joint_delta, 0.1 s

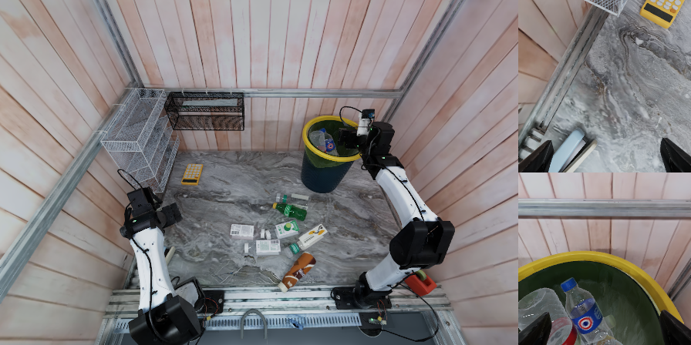R joints 1 96 90 -10 0 -1, 529 -307 348, 96 0 -26, 0 -100 1, 89. L joints 28 62 57 -54 1 1, 243 428 181, 48 23 -85, 45 -89 2, 90. Camera -110 87 895, 62 -2 -78, -3 -100 1

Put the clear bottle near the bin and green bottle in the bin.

R532392501358492451501 L500500500500500500501
